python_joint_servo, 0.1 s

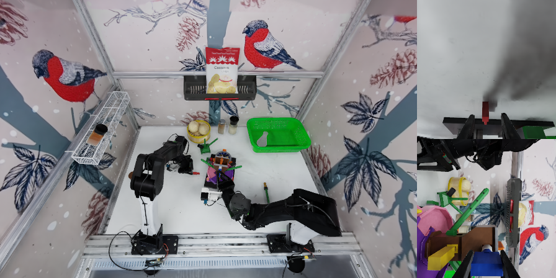R joints 71 93 32 62 52 -91, 250 15 197, 94 33 0, 0 0 100, 29. L joints -12 115 80 -50 22 -101, 364 162 32, -2 -38 -93, 100 -4 0, 28. Camera -127 74 901, 65 -1 -76, -1 -100 1
right.servo_j([1.241, 1.631, 0.561, 1.082, 0.909, -1.586])
right.gripper.move(0.029)
left.servo_j([-0.214, 2.015, 1.398, -0.873, 0.387, -1.758])
left.gripper.move(0.028)

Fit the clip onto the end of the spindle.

right.gripper.move(0.000)
left.servo_j([-0.231, 2.028, 1.370, -0.821, 0.382, -1.763])
